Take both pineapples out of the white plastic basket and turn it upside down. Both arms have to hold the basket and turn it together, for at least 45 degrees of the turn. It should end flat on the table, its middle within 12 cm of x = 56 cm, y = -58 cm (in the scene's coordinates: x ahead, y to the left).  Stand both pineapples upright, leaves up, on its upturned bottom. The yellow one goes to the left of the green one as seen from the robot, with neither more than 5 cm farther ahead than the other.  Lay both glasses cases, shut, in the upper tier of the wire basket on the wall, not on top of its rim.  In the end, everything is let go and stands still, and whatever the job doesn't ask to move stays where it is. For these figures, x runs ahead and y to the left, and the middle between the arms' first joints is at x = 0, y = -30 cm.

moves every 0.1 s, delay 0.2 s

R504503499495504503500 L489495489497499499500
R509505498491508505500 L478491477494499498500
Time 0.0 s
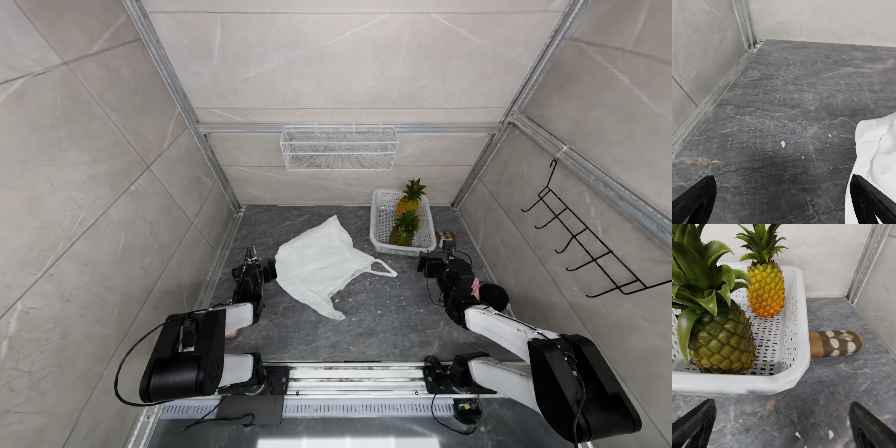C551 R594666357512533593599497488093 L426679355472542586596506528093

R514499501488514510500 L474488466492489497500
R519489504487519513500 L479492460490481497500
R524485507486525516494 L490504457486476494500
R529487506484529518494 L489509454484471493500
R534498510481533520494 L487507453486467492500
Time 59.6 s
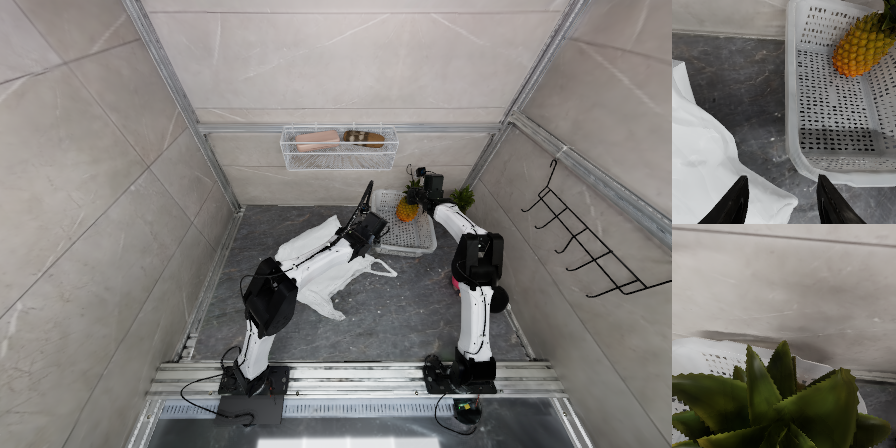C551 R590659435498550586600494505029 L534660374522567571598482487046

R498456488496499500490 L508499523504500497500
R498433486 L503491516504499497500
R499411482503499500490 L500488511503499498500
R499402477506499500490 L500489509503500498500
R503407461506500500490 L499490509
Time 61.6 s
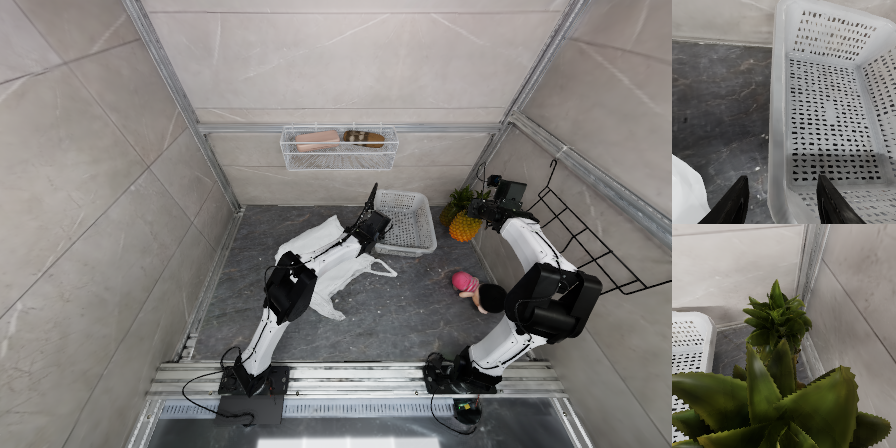C551 R638642394527557578596494471029 L540665384524564573597479487046

R514515507510502496490
R511512506510501496490
R508513504509501496490
R507515502507501497490
R506504502507500497490
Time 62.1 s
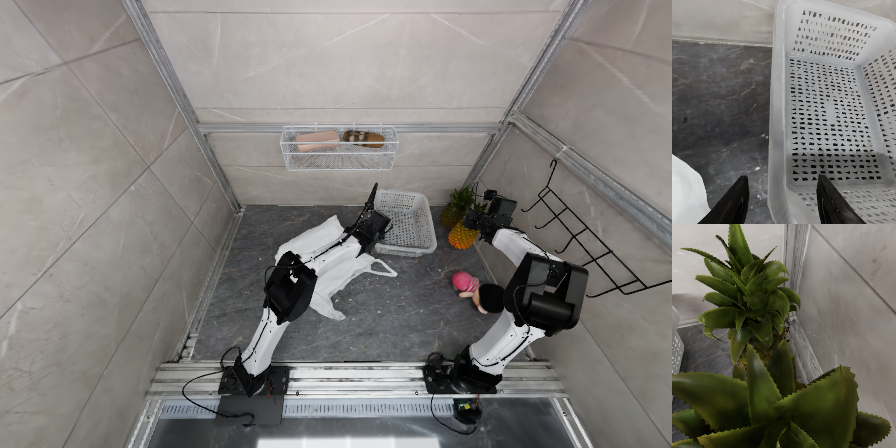C551 R643659395530556577595494468029 L540665384524564573597479487046

R505500501505500498490
R505500499503500499490
R505500498
R505500497
R505500497
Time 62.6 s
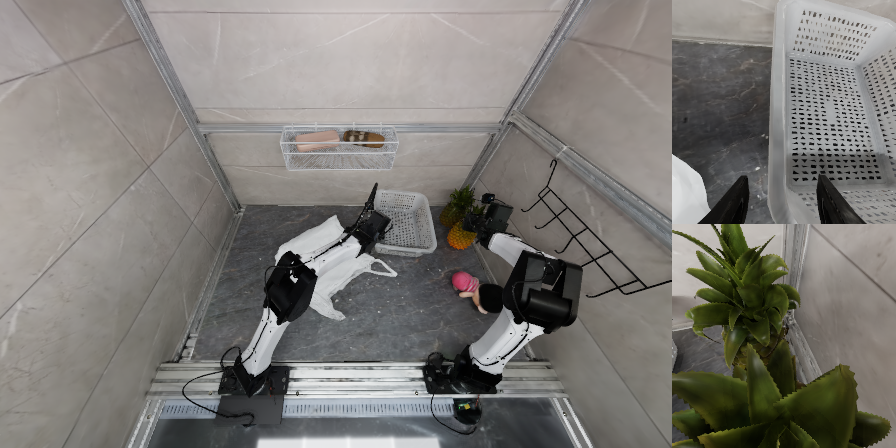C551 R644661396531552580594494468029 L540665384524564573597479487046

R504500497
R502500498
hold
hold
hold
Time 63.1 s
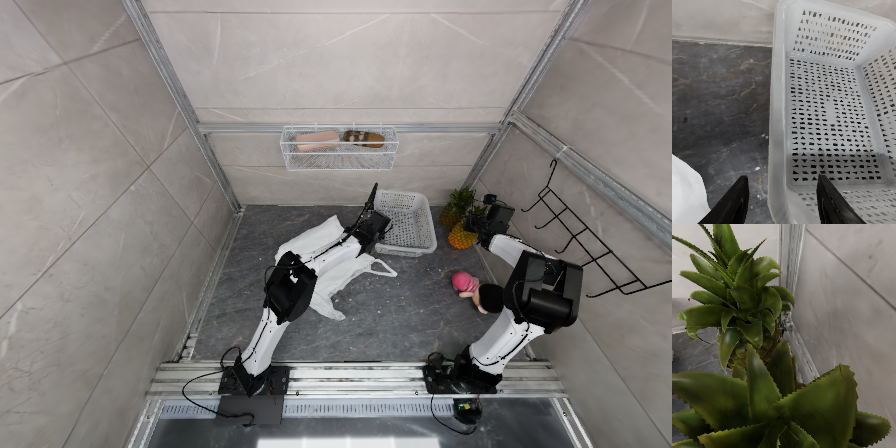C551 R645661396532550581594494467029 L540665384524564573597479487046

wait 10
R500492501500500500540 L502506508
R500485503500500500540 L503512516
R500485503500500500540 L505517523
R501481505502500499510 L505514527
R496472494504500499505 L504507527
R492465482504501499500 L505502525
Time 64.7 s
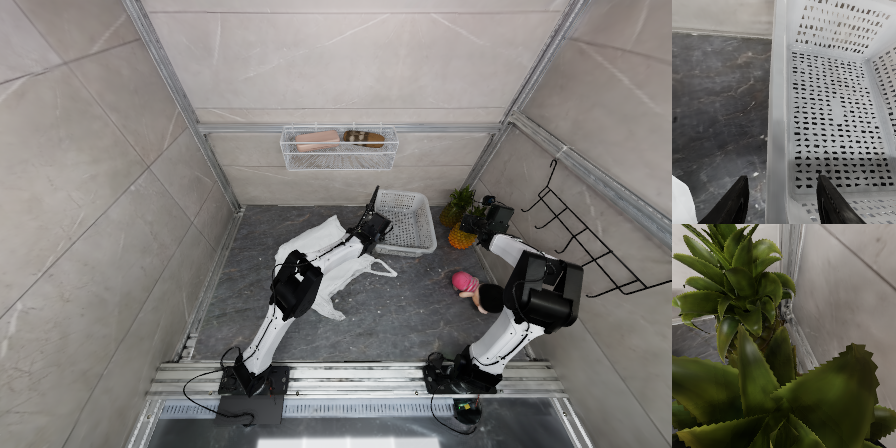C551 R645663394531554578594494467072 L541672387523566572597480487046

R486455468506502500500 L506501522
R482451460507503501500 L507502521
R471457453514506509490 L504500515
R462466449519509518490 L501498509
R453474445522511525484 L498495503
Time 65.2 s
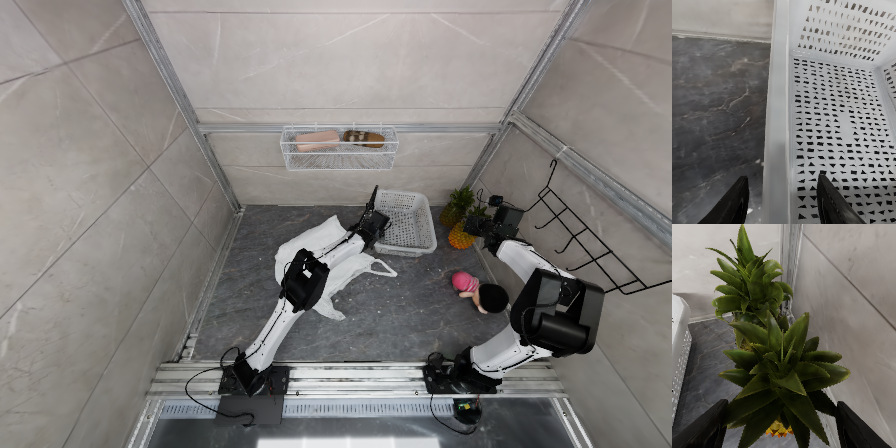C551 R640652383531551580594495466073 L543677396523564573597479488046

R447471448526512528489 L498493503
R445465452528511530490 L498493502
R446463454529511531495 L498493503
R446462457528509532500 L498494502
R445467458526508533500 L498496502
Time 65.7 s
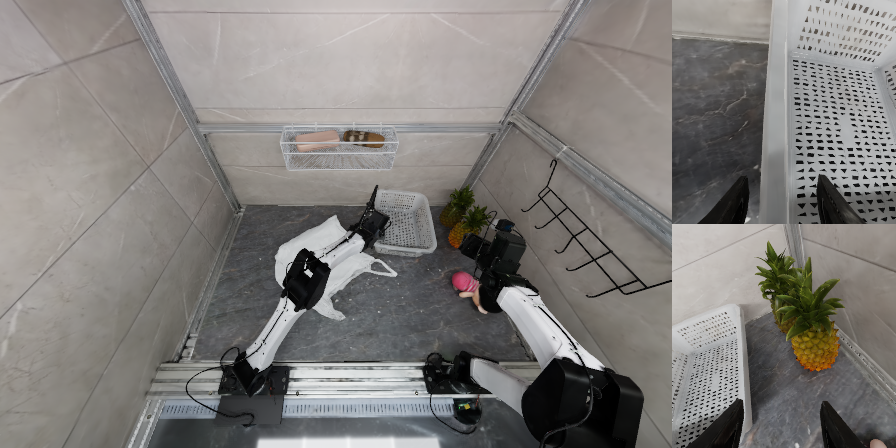C551 R619645357526541588587529461053 L544678397524564573597479487046

R447472459522505534500
R451477459519504534500
R459481462516504533500
R464483464514503532500
R470485467511503531500
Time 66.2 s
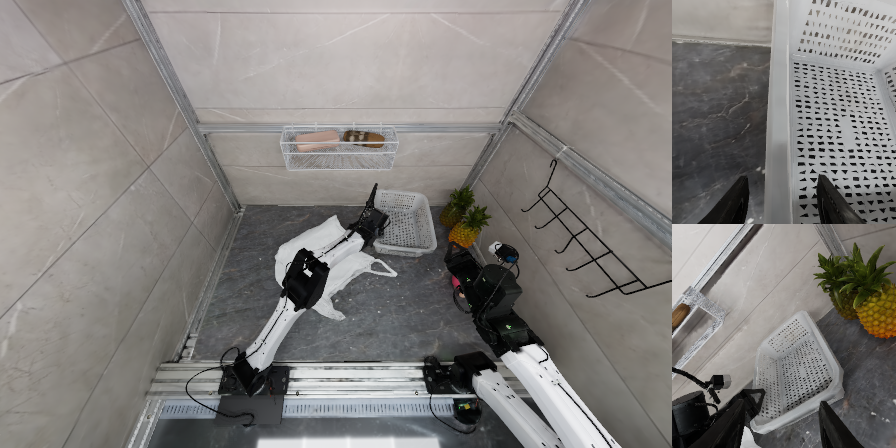C551 R592632339511518598569570480052 L543677398524564573597479487046

R474485468510503530500 L501498500
R476484470509502529500
R477484471508501528500
R481486477506500524500
R484488481505499520500
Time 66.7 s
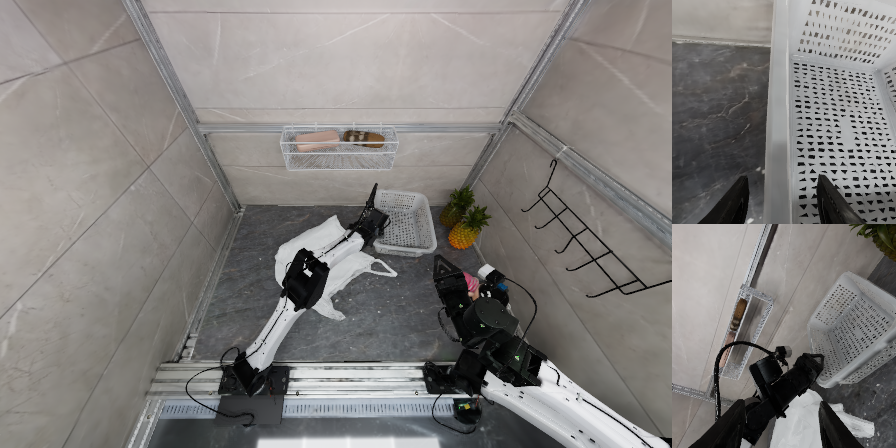C551 R573627325495507600543590496052 L543677398524564573597479487046

R495490490503502515500
R501491496502504510500
R504491499502504507500
R503493500501503506500
R501494500501502505500
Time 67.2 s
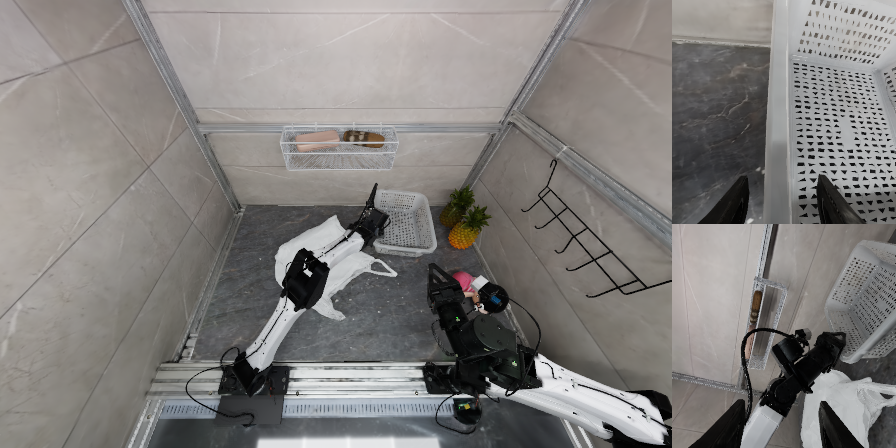C551 R567626319490502599528596501052 L543677398524564573597479487046

R500495500501501504500
R499495500
R499497500
R498498500
R499498499
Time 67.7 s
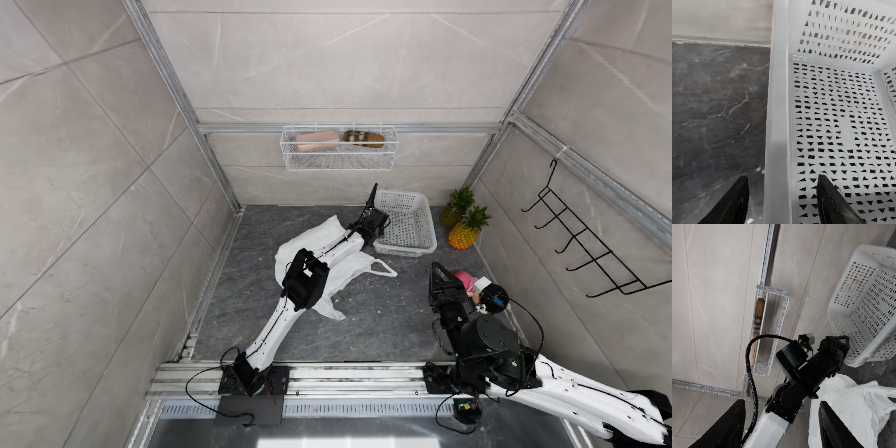C551 R568625319492500600524597502052 L543677398524564573597479487046

R499499499
hold
hold
hold
L500500500500500500478
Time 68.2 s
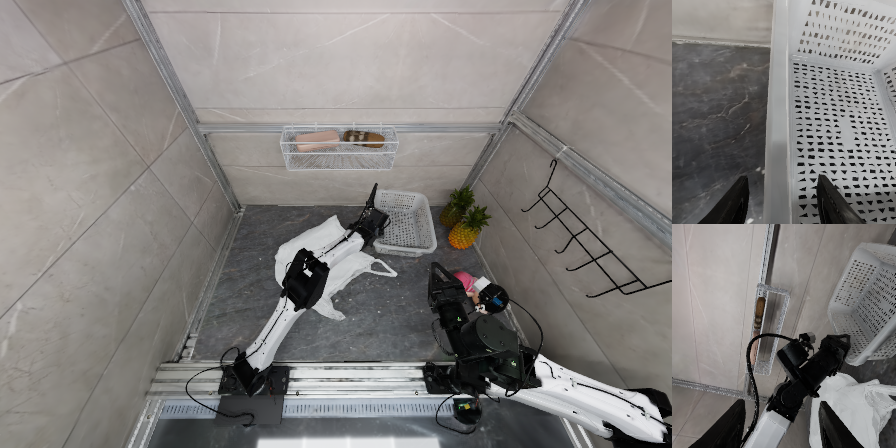C551 R567625319492500600524597502052 L543677398524564573597479487046

L500500500500500500478
L500499500500500500488
hold
hold
hold
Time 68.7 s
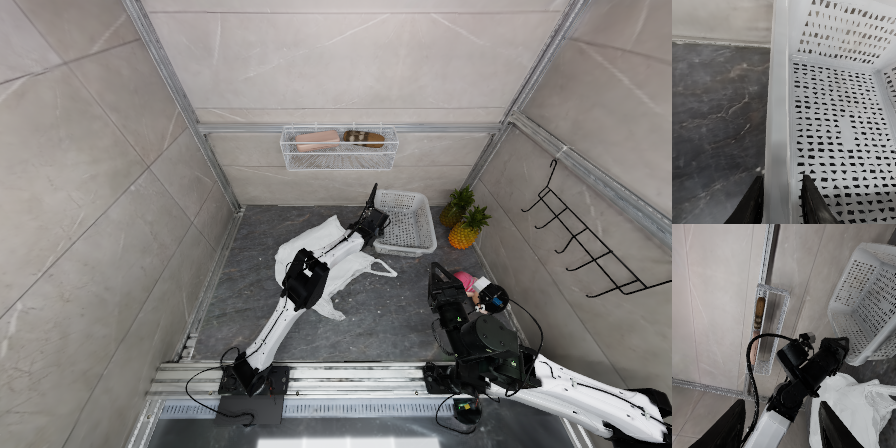C551 R567625319492500600524597502052 L543677398524564573597479487025

L500501500500500500475
L500500500500500500475
L500500500500500500483
L500500500500500500483
L500500500500500500483
hold
